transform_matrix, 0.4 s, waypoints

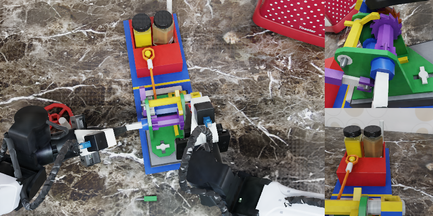R 265 -60 147, 96 17 -24, 17 -99 -1, 17. L 237 92 109, 35 -89 -29, -89 -22 -41, 0. Camera 1 -2 853, 36 1 -93, 0 -100 -1
right matrix: 0.239 0.171 0.956 0.265 0.031 -0.985 0.168 -0.060 0.970 -0.011 -0.241 0.147; gripper: 0.017
left matrix: -0.299 -0.887 0.351 0.237 -0.399 -0.218 -0.891 0.092 0.867 -0.407 -0.289 0.109; gripper: 0.000

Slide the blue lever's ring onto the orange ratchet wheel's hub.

right matrix: 0.245 0.176 0.953 0.265 0.025 -0.984 0.175 -0.058 0.969 -0.019 -0.246 0.146; gripper: 0.045
left matrix: -0.300 -0.887 0.351 0.237 -0.399 -0.217 -0.891 0.093 0.866 -0.407 -0.289 0.109
